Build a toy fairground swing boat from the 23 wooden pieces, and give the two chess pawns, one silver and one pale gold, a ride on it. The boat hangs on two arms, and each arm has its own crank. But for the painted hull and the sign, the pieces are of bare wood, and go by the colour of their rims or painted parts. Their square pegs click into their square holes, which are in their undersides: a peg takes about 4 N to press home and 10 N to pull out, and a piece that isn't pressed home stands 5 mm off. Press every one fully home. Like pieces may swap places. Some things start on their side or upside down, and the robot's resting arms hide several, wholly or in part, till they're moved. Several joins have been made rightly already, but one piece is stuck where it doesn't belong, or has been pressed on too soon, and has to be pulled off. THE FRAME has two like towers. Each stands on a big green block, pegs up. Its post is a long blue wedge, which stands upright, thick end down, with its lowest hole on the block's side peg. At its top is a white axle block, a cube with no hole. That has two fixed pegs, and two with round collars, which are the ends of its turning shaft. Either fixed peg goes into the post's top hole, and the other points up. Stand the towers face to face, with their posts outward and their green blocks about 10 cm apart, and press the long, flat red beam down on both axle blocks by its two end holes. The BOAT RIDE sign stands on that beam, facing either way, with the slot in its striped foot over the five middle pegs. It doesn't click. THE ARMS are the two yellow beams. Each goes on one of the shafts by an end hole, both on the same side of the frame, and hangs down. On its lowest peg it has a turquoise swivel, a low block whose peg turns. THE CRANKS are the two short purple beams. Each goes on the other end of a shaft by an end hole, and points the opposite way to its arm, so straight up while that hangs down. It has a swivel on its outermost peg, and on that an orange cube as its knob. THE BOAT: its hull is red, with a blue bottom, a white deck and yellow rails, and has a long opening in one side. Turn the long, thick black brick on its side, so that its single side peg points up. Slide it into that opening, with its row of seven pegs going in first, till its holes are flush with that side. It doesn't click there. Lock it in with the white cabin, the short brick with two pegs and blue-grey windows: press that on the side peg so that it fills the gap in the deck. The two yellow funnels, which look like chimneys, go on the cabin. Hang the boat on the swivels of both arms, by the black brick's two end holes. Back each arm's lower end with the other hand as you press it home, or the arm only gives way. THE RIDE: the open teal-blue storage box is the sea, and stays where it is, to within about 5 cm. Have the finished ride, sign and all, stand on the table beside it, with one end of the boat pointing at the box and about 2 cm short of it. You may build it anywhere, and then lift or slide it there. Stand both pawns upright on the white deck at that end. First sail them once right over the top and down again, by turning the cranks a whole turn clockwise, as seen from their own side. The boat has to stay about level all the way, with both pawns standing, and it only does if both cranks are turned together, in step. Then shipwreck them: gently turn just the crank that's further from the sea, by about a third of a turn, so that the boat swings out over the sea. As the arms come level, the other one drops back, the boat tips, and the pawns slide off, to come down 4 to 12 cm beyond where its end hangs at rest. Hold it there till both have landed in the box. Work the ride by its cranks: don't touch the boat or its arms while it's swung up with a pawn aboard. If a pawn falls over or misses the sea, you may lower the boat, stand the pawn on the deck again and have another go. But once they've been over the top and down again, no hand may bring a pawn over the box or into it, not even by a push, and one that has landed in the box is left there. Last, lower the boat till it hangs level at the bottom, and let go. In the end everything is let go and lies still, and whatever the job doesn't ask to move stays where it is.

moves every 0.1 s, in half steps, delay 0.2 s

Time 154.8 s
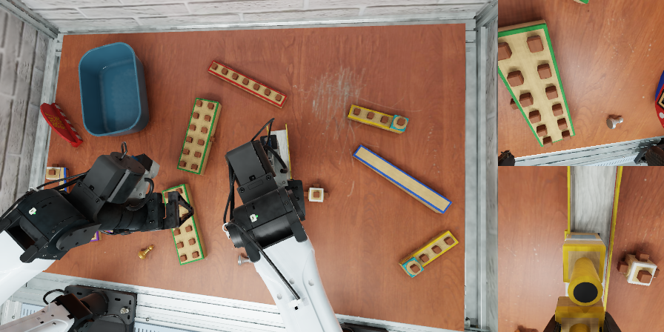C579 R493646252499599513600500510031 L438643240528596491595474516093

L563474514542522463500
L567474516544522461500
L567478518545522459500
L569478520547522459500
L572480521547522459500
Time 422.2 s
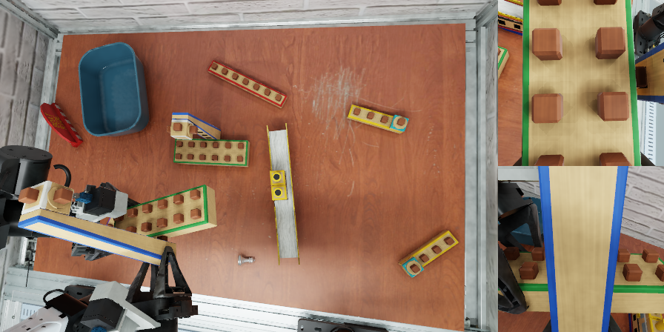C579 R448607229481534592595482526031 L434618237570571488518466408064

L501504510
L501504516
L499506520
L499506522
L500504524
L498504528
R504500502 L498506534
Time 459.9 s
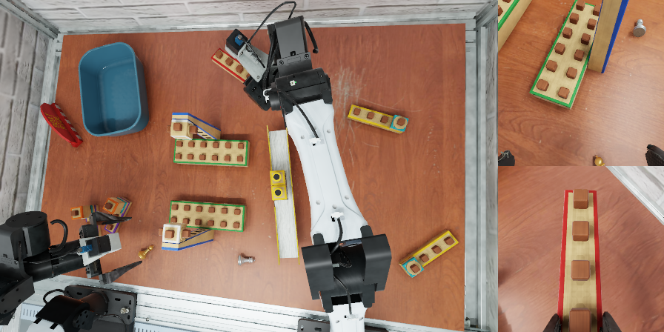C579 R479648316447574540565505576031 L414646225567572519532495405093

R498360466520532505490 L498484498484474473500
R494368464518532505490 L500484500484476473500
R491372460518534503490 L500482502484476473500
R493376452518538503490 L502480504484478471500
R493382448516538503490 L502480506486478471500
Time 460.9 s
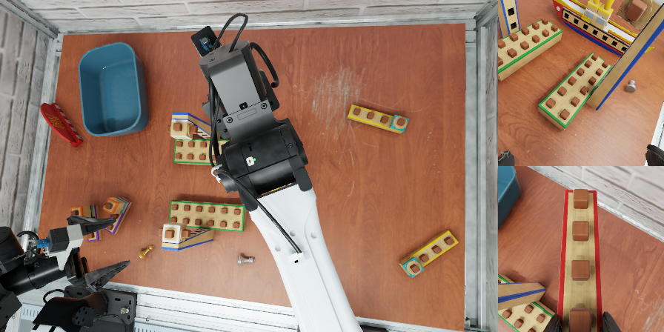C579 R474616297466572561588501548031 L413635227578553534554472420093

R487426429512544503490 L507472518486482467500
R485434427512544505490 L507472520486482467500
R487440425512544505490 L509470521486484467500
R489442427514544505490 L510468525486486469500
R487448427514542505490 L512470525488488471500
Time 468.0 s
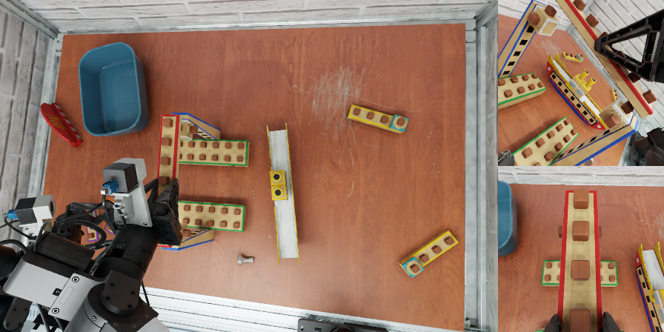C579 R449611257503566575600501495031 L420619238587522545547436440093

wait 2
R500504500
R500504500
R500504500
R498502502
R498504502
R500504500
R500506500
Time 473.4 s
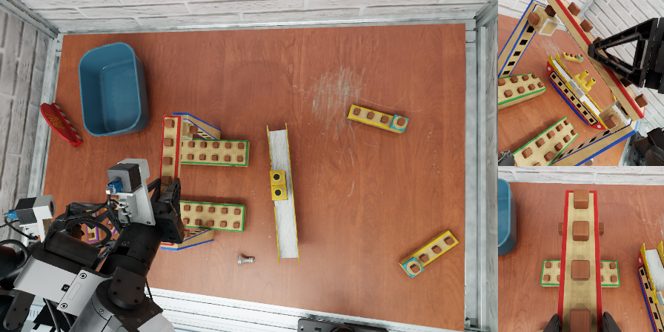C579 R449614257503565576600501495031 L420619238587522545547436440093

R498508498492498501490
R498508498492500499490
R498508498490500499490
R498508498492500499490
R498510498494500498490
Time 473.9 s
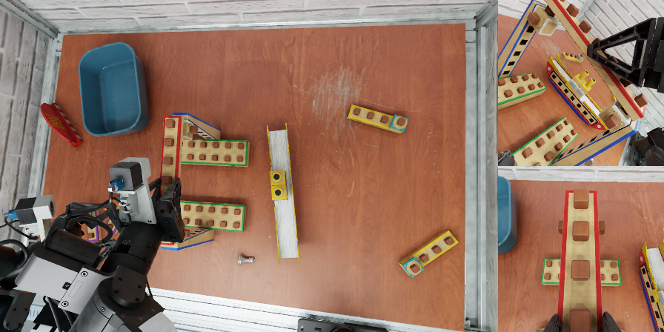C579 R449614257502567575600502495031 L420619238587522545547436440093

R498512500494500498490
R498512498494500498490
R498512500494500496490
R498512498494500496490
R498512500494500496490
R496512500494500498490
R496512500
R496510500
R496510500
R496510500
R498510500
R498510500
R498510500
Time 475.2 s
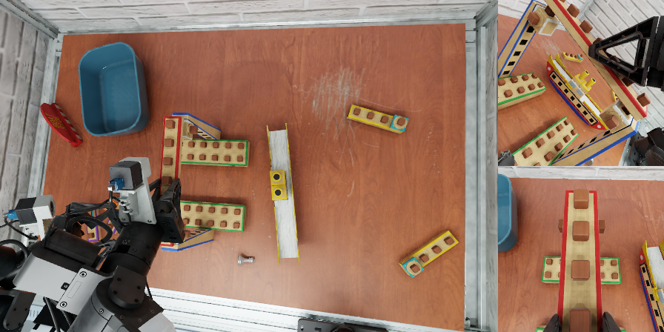C579 R449614257502568574600502496031 L420619238587522545547436440093

R496508500
R496508500
R496508500
R496508500
R496508502
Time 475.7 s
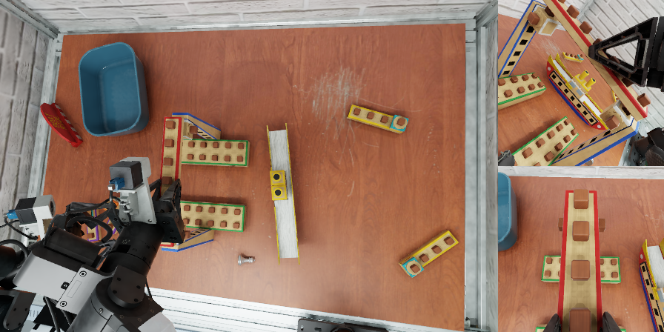C579 R449614257502568573600502496031 L420619238587522545547436440094

R496508502
R498508500
R498508500
R498508500
R498508500
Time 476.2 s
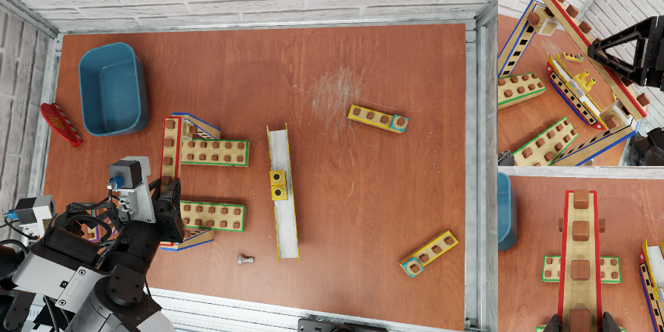C579 R449614257502568573600501496031 L420619238587522545547436440094

R498508500
R498508500
R500510500
R502512500498502498490
R504514500
R506514500498502496490
R504512498
R502512496498500496490
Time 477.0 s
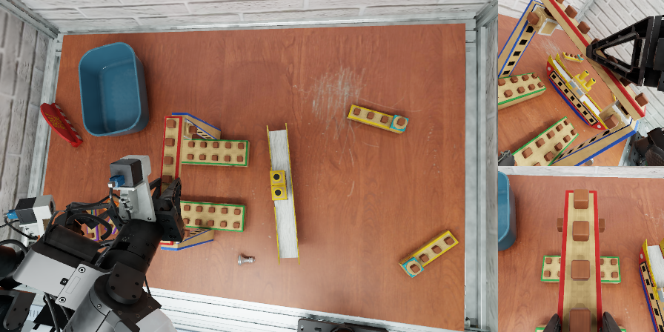C579 R449614257503569573600501495031 L420619238587522545547436440094

R498510494498498498490
R493512492496496498490
R496510496498498500490
R498510498
R504510502500500498490
R508510503500502496490
R510512499
R510512497498502494490
R504516494496500494490
R497516488494496496490
R493516488496496498490
R489516491496494500490
R496514498498498498490
R502512504
R510512503500502496490
R518514503499504492490
R514516495497502492490
R511520491495500492490
R505520492496498494490
R500518494494498496490
R500510496498500498490
R500500500502500500490
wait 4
R502520494494498494490
R501542488487496491490
R503562482481496487490
R504582476475494484490
R506592474473494482490
R508600471471494480490
R508598471469494478490
R508592471467494478490
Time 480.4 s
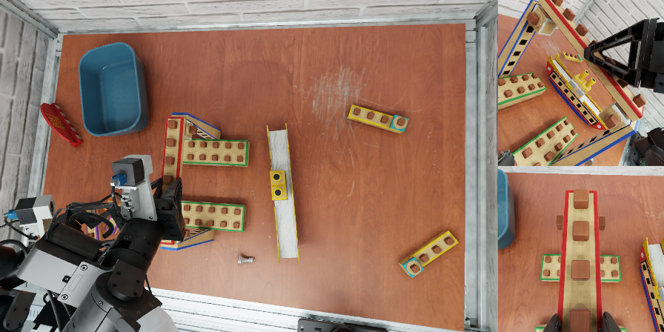C579 R449616257503569572600501495031 L420619238587522545547436440094

R508590469467494482490
R506590470467494486490
R506590470471492488490
R508592467473492488490
R506578474477494487490
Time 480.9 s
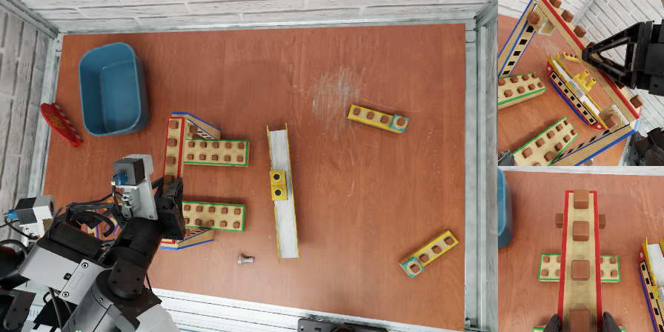C579 R449616257504569572600500495031 L420619238587522545547436440094

R501564480479494485490
R499544486483496489490
R497524492492498493490
R500512496496500496490
R498498500500500500490
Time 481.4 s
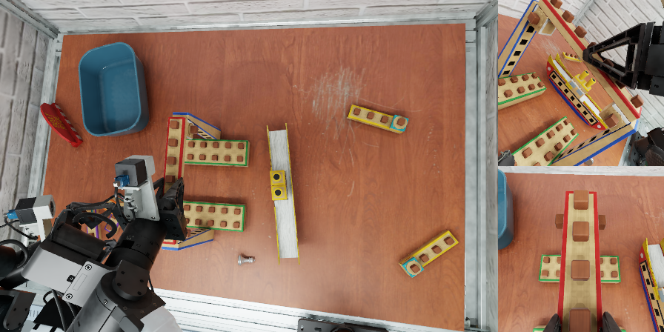C579 R449616257503569573600501495031 L420619238587522545547436440094

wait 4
R500500500500500500538
R500500500500500500538
R500500500500500500533
hold
hold
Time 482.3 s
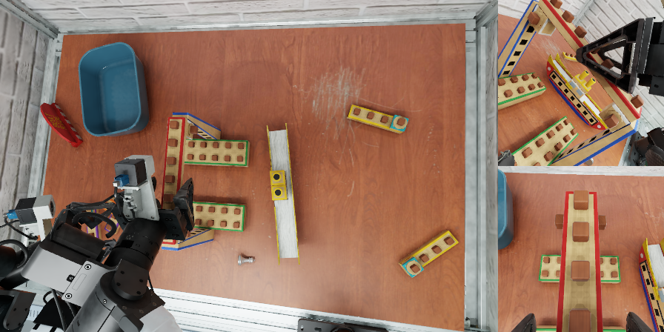C579 R449616257503569573600501495067 L420619238587522545548436440094

hold
R499488486 L487508491500496504460
R500474472 L475516480501494510460
R509450459498498500500 L456532473501488518475
R517432447498496498500 L446548467502484524500
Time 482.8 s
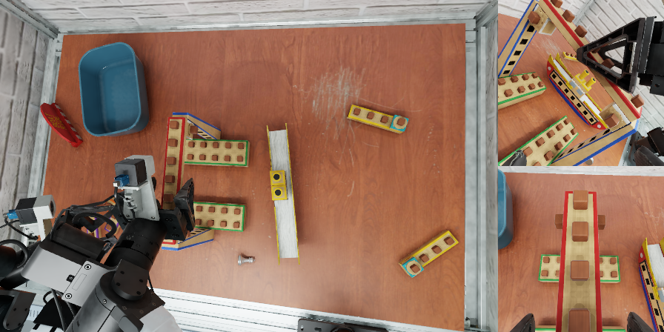C579 R449616257503569572600501495068 L420619238586522545548435440077

R523428446498494498500 L450556469498486524500
R549426459496490494500 L452566469494488524500
R574426469492484493500 L452568471494490526500
R587424476490478493500 L452568469494490526500
R595432486487472491500 L456564467494492528500
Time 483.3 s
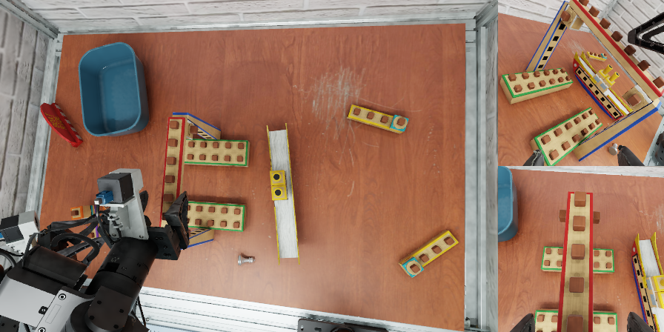C579 R450608251502571570600499498068 L409624234576530558563446445052

R598444494485468489500 L460562465494496528500
R588460492485466487500 L464558466494496526500
R584478495481460485500 L460558469494496530500
R582488495481458483500 L460558469494498532500
R574494495481458485500 L462554470492498531500
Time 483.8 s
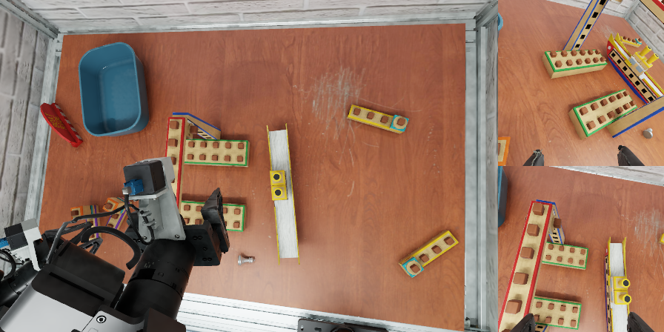C579 R468597252498576565599495510068 L398634231564544564577457453052

R574500495481458485500 L464556470490500531500
R572506497481454487500 L464558468488502533500
R566508498483456489500 L466554470488502531500
R566512500483456489500 L468554470486502531500
R562518500483454489500 L470556470484504529500
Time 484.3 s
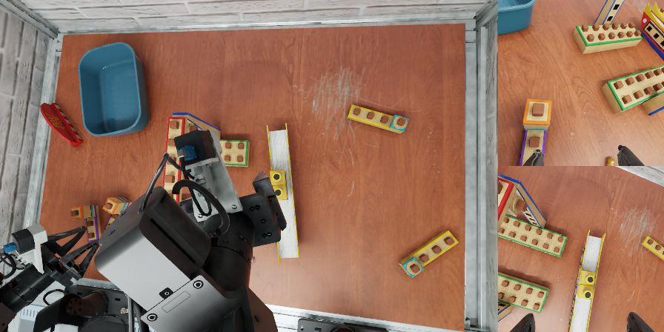C579 R485598256495584554596489527068 L389643228550557565587472458052

R560522500483454489500 L472556472482504527500
R559530508483456489500 L474556472480504527500
R555540513481456489500 L478554473480504527500
R551548519481456489500 L478550475480504527500
R550552523481456491500 L481546479481504523500
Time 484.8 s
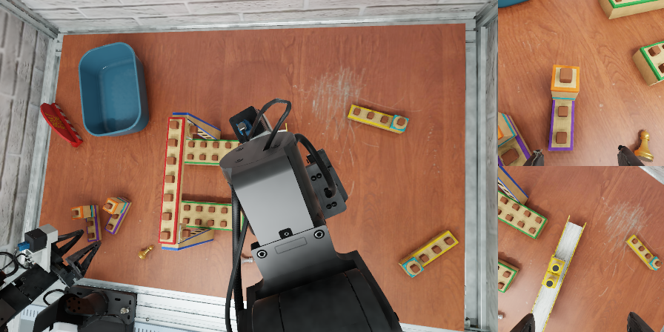C579 R501601261492589545588485544068 L383651225537570561591487460052

R550550523483456491500 L485540483481506521500
R546546525484458493500 L489536485483504519500
R544548527486458493500 L493530488485504515500
R542550529488460495500 L493526492487502511500
R542552525486462495500 L496524494487500509500
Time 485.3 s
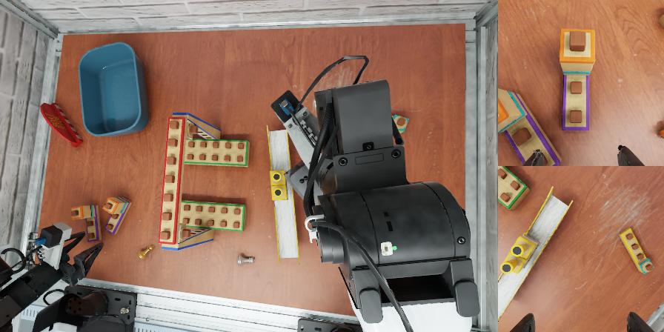C579 R515612268492595531578486561068 L379658223527580553590497457052

R542552529488464495500 L498522496486500507500
R540554531490464497500 L502518496488500505500
R538556530488466497500 L500514498490498503500
R536558534490468497500 L502512498492498501500
R535558538490468497500 L502510498494496500500
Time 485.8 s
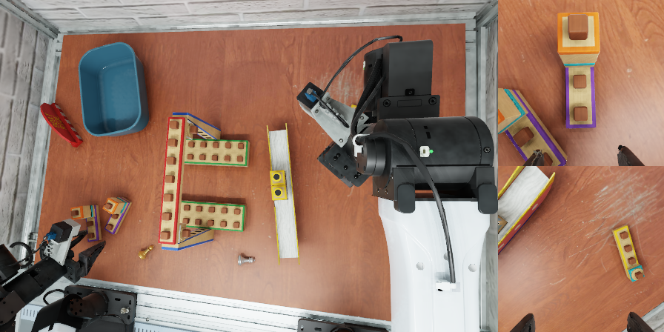C579 R525623274493597522567488573068 L378661223523585548589501455052

R534560534490470497500 L504508496494498498500
R536562536490470497500 L504508496494498498500
R538564534490472495500 L506508494494498498500
R538564536490474495500 L506508494494498498500
R536566534490474495500 L506506494494498496500
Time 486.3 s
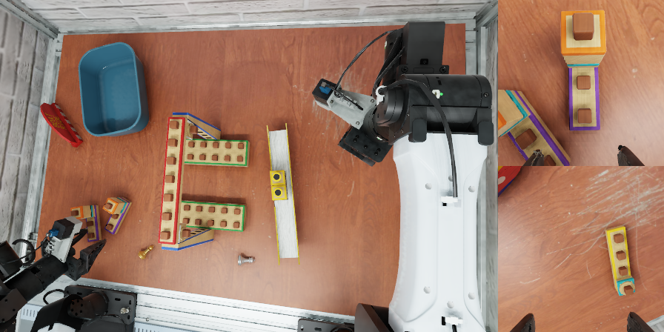C579 R533636282494599513555492583068 L378662224521586547589502455052

R534568532490476495500 L504506494494498496500
R534570528488476495500 L505506492494498496500
R530568524488478495500 L506506494
R525562520488480497500 L506504494
R519554509488482499500 L506504494
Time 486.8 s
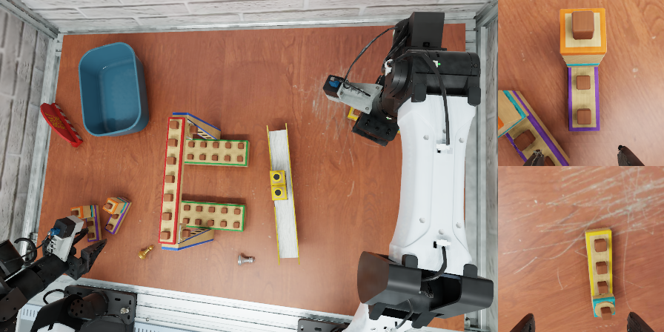C579 R541650291497600508545494589068 L378662224521586546589502455052

R510532497488486501500 L503504492
R505526492488490501500 L505504492
R504524494490492501500 L505504492
R501528492490492501500 L505504492
R501530488488492503500 L505504492
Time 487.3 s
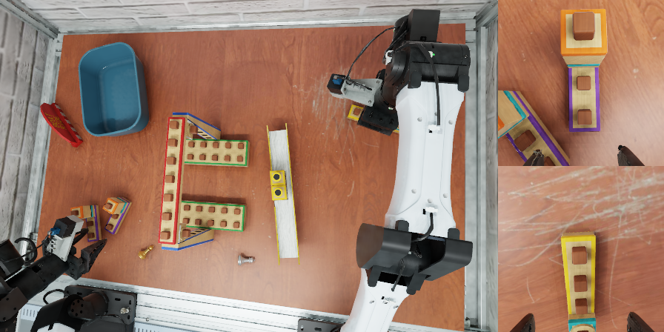C579 R546659298500600507538494592068 L378662225521586546589502455052

R501528488488492503500 L505504492
R499524492490494503500 L505504492
R499522488490494503500 L505504492
R499520484488496503500 L504504494
R499520484488496503500 L504504496
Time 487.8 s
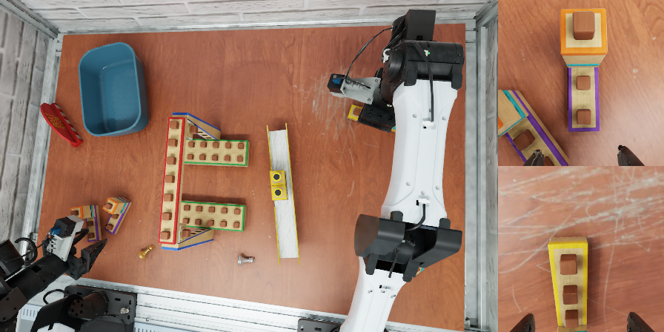C579 R546663300501600506536494593068 L378662224521587546590501456052

R499516484490496503500 L502502498
R497516480488496503500
R497514478488496503500
R497512480488496503500
R497512480490496503500
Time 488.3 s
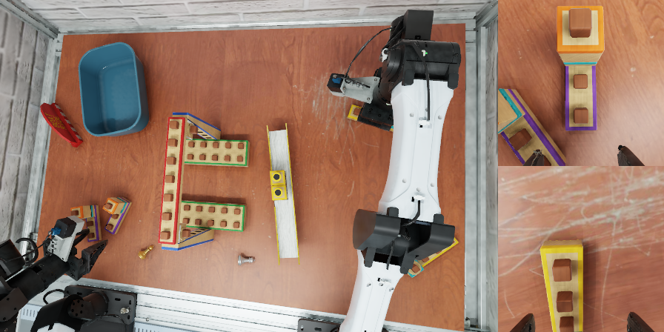C579 R547665301501600506535494593068 L379662224522587545590501456052

R497512478490496503500
R495512478488496505500
R495504480492496505500
R497486492
R497494486494496502500
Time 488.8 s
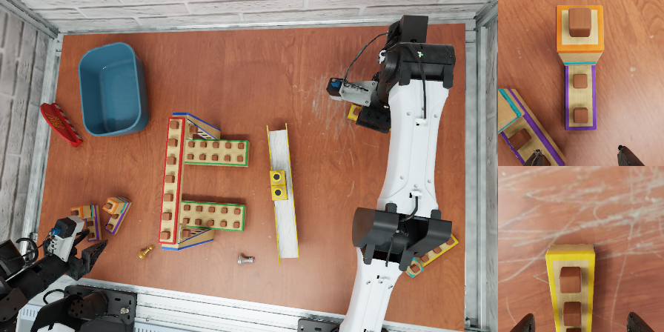C579 R547668299501600502535498593068 L379662224522587545590500456052

R495490486496496502500
R497488488496496502500
R495494486494496504500
R495494486494496504500
R495496484494496504500
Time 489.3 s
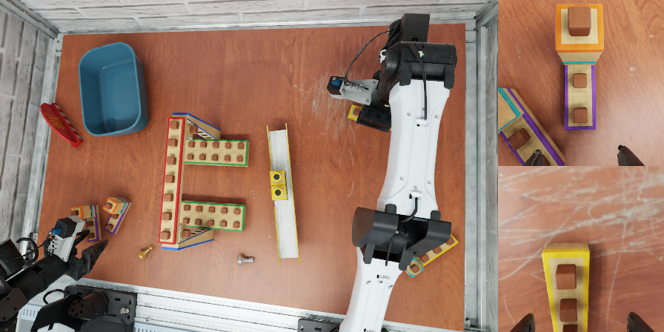C579 R547667300501600503535496593068 L379663224522587544590500456052

R495508480490496505500
R495514478488496505500
R495514478488496505500
R495514478488496505500
R495514480490496505500
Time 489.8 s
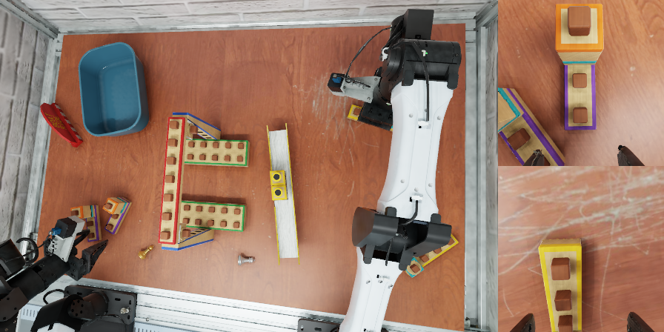C579 R547665301502600506535494593068 L379663224522587544590500456052

R495512480490496505500
R495510480490496505500
R495510480490496505500
R495508482492496505500
R495506484492496505500
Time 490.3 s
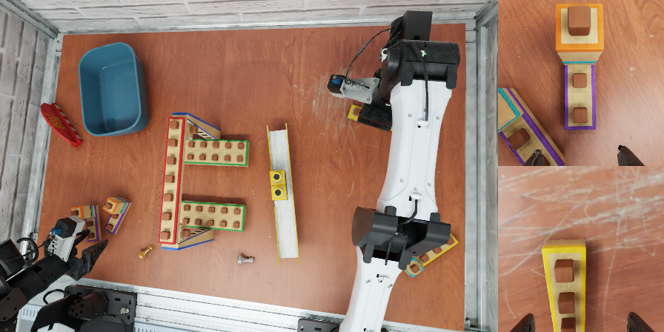C579 R547666301502600504535495593068 L379663224522587544590500456052

R495502484494496504500
R495492490496496504500
R495492488496496504500
R495488490
R495496486494496504500
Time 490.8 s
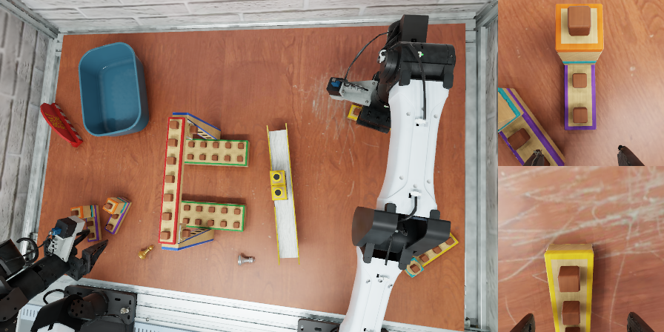C579 R547668300501600502535498594068 L379663224522587544590500456052

R495500482492496505500
R495502482492496505500
R495506482492496505500
R495506482492496505500
R495508480492496505500
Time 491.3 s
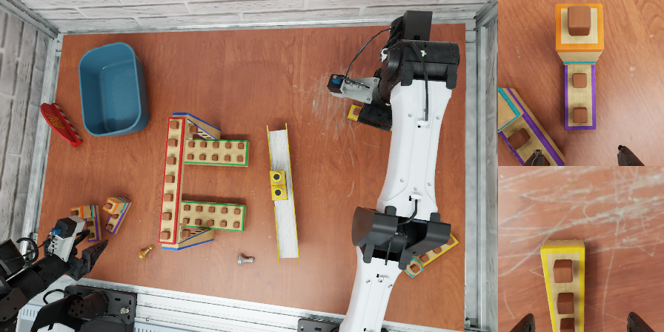C579 R547666301502600505535495593068 L379663224522587544590500456052

R495504482492496505500
R495490488498496504500
R498470498
R498474496
R498468496
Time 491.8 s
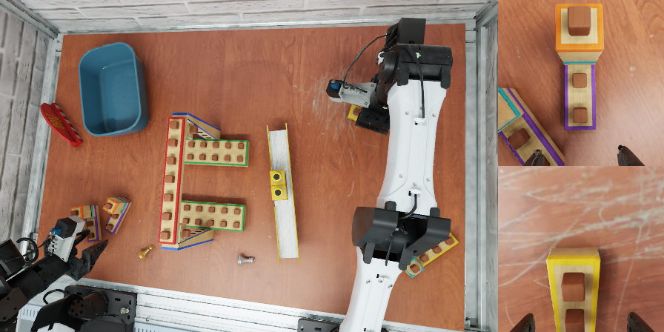C579 R547670299501600500535500594068 L379663224522587544590500456052

R498468496
R495470490
R493472484
R493472480
R496462500506496502500
R499458516510496501500
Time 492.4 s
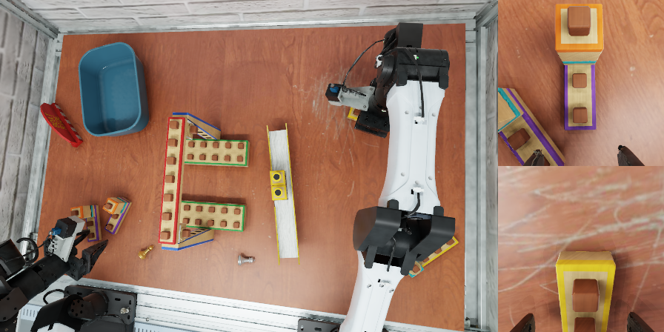C579 R546672297501600498535502594068 L379663224522587544590500456052

R499462516508496501500
R498488496
R494516476486496505500
R492526470482496505500
R494520476486496505500
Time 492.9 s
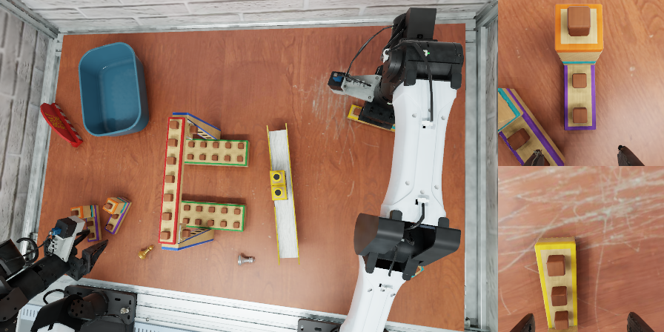C579 R547664302502600508535492593068 L379663224522587544590500456052

R495510480490496505500
R495504482490496505500
R495504482490496505500
R495506482490496505500
R494512474488496505500
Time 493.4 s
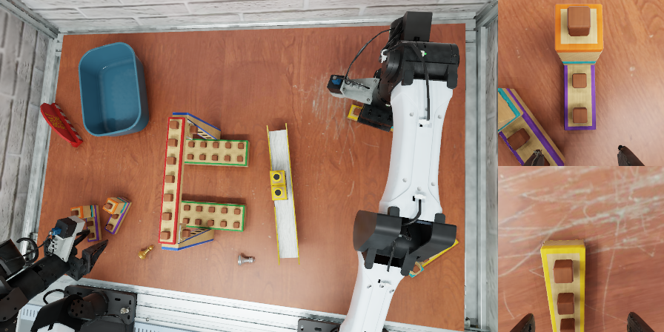C579 R547665301502600506535494593068 L379663224522587544590500456052

R492514474488496505500
R494512476488496505500
R495490488496496504500
R496482494
R495492488496496504500
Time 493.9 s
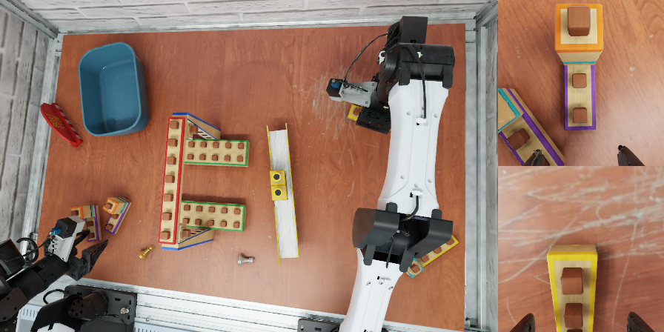C579 R547669299501600501535498594068 L379663224522587544590500456052

R495498482494496504500
R495500482492496505500
R495498482494496504500
R495486490
R495490486496496504500
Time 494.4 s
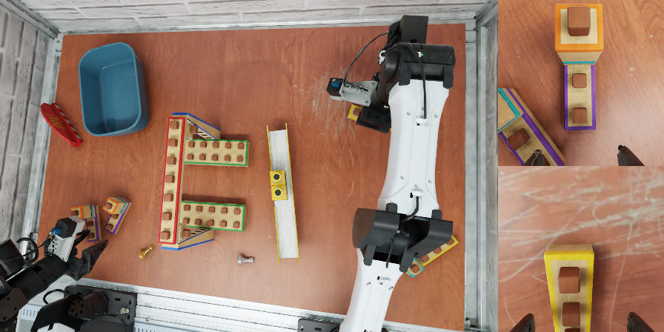C579 R547668300501600502535497594068 L379663224522587544590500456052

R495480490
R495480490
R495480492
R495480490
R495480490
R495488486496496504500
R495488486496496504500
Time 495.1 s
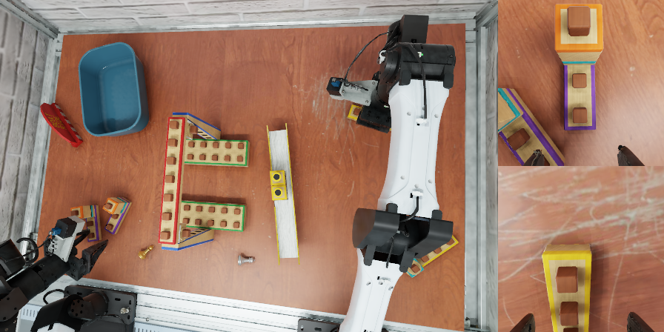C579 R547668300501600503535497594068 L379663224522587544590500456052

R495488486496496504500
R495488486496496504500
R495488486496496504500
R493482482
R493476478
R495478488
R499478508
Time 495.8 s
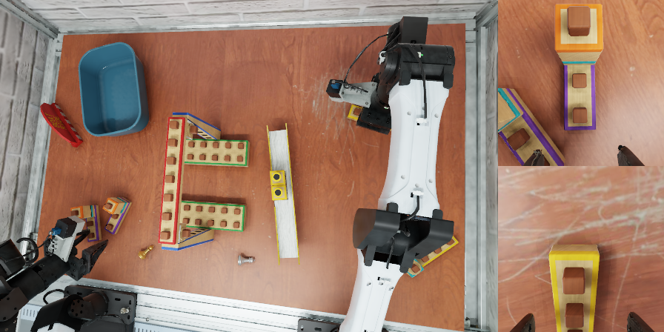C579 R547669299501600501534499594068 L379663224522587544590500456052

R501484518508500501500
R499490514506500502500
R496514500
R495528490492500503500
R495528492492500503500
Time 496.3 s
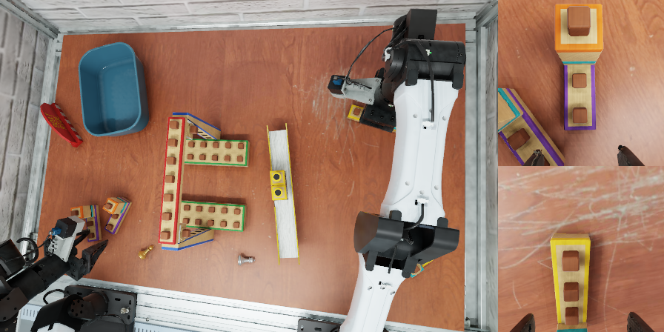C579 R547663300501600505534495594068 L379663224522587544590500456052

R496528494492500503500
R496520498
R496522498
R496526494494500502500
R496526494494500502500
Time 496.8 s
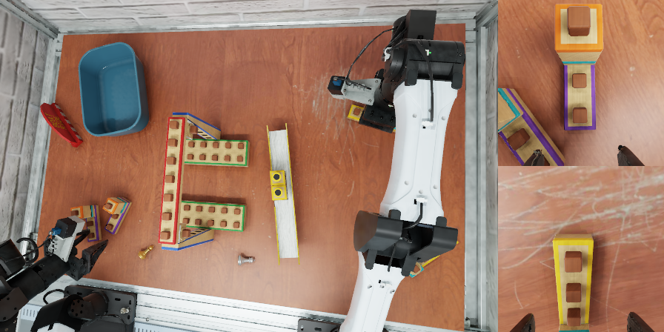C579 R547663299501600504534496594068 L379663224522587544590500456052

R496526496
R496516502
R496512504
R496512504
R496512504
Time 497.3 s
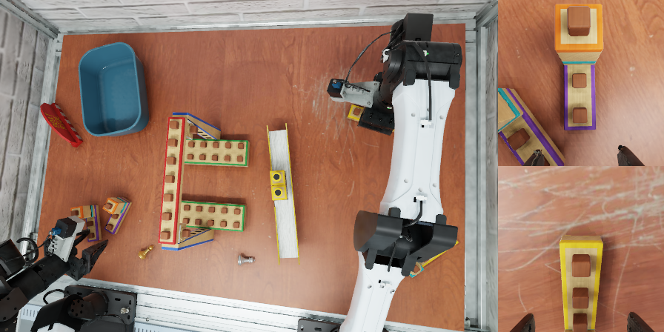C579 R547665298500600501534499594068 L379663224522587544590500456052

R498512504
R496512504
R498512504
R498512504
R496512504
R498512504
R498512504
R496512504
R496512504
R496512504
R498512504
R498512504
R496512504
R496512504
R498512504
R496520506 L502508502
R494528506 L502514506
R496524504 L505526512
R496516500 L505530518
R498508504 L504530524
R499510508 L498524526506496504500
R496512506 L494514526506496506500
R499508508 L492510525506494506500
